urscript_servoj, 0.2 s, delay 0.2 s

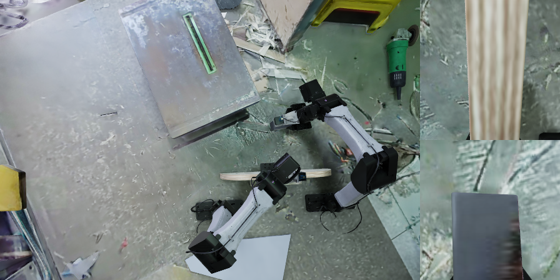R joints 16 113 83 -59 -19 -82, 340 -74 51, -8 32 -94, 99 14 -4, 44. L joints -50 70 53 -60 9 40, 132 30 116, 3 -28 -96, -100 3 -4, 21. Camera 192 263 1072, 10 -1 -100, -7 -100 0
servoj([0.2815, 1.9805, 1.4421, -1.0215, -0.3301, -1.4259]) # right
rq_move(136) # right
servoj([-0.8727, 1.2214, 0.9302, -1.0440, 0.1611, 0.7030]) # left
rq_move(199) # left

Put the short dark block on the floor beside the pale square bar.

servoj([0.4266, 1.7985, 1.2140, -0.8558, -0.3686, -1.1894]) # right
rq_move(255) # right
servoj([-0.8811, 1.2283, 0.9289, -1.0476, 0.1649, 0.6810]) # left
rq_move(255) # left
